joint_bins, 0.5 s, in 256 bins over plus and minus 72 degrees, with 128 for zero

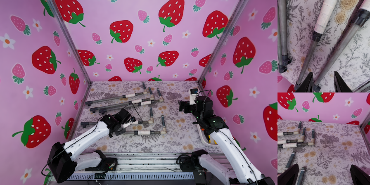R joints 14 51 53 -32 7 4, 309 -256 266, 87 8 -49, 8 -100 -1, 92. L joints -41 67 51 -58 -18 27, 208 191 117, 37 7 -93, -84 -40 -36, 36. Camera -133 45 894, 64 1 -77, -1 -100 -2

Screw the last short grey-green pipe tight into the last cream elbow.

128 128 128 128 128 128 255 167 120 135 125 142 142 212
